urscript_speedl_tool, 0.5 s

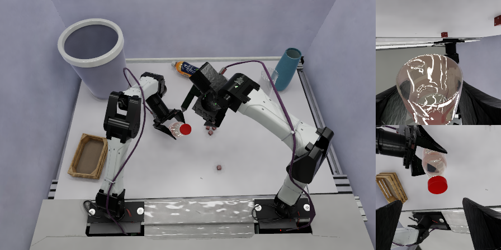R 27 699 439, -27 86 43, 84 42 -33, 85. L -34 868 462, 54 66 -52, 73 -6 68, 60. Camera 956, 0 87 50, 100 0 0

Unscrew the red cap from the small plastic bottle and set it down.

speedl(in_tool([0.000, -0.001, 0.020, 0.00, 0.01, 0.00]), a=5) # right
rq_move(0) # right
speedl(in_tool([0.000, 0.002, -0.002, -0.01, 0.02, 0.02]), a=5) # left
rq_move(88) # left
